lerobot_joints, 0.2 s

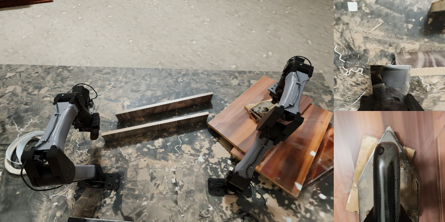R joints -27 128 135 -86 14 26, 396 -561 172, 5 -28 -96, -82 -56 12, 23. L joints 7 77 67 -79 0 -4, 215 346 140, 1 0 -100, 21 -98 0, 40. Camera -116 -23 897, 51 2 -86, 4 -100 0
{"right_j1.pos": -27.1, "right_j2.pos": 128.2, "right_j3.pos": 135.4, "right_j4.pos": -86.2, "right_j5.pos": 13.6, "right_j6.pos": 25.8, "right_grip.pos": 25, "left_j1.pos": 7.3, "left_j2.pos": 77.2, "left_j3.pos": 67.0, "left_j4.pos": -78.7, "left_j5.pos": 0.4, "left_j6.pos": -4.3, "left_grip.pos": 44}

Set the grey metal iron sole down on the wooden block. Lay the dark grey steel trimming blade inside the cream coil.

{"right_j1.pos": -26.6, "right_j2.pos": 126.2, "right_j3.pos": 137.2, "right_j4.pos": -85.1, "right_j5.pos": 17.3, "right_j6.pos": 27.4, "right_grip.pos": 0, "left_j1.pos": 17.7, "left_j2.pos": 79.7, "left_j3.pos": 70.5, "left_j4.pos": -80.8, "left_j5.pos": 0.6, "left_j6.pos": 5.7, "left_grip.pos": 0}
